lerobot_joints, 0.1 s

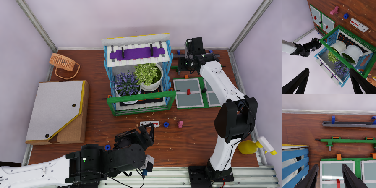R joints 9 118 102 -42 4 8, 518 -224 142, 54 2 -84, 2 -100 -1, 49. L joints -81 68 69 -45 -37 94, 149 7 282, 67 -49 -56, -6 72 -69, 83. Camera 9 11 875, 42 0 -91, -2 -100 -1
{"right_j1.pos": 9.5, "right_j2.pos": 117.6, "right_j3.pos": 102.5, "right_j4.pos": -42.5, "right_j5.pos": 4.0, "right_j6.pos": 8.3, "right_grip.pos": 53, "left_j1.pos": -80.8, "left_j2.pos": 67.8, "left_j3.pos": 69.0, "left_j4.pos": -44.7, "left_j5.pos": -36.7, "left_j6.pos": 94.0, "left_grip.pos": 90}

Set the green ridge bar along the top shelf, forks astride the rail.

{"right_j1.pos": 9.4, "right_j2.pos": 122.4, "right_j3.pos": 104.1, "right_j4.pos": -42.1, "right_j5.pos": 3.9, "right_j6.pos": 8.9, "right_grip.pos": 54, "left_j1.pos": -80.8, "left_j2.pos": 67.8, "left_j3.pos": 69.0, "left_j4.pos": -44.7, "left_j5.pos": -36.7, "left_j6.pos": 94.0, "left_grip.pos": 91}
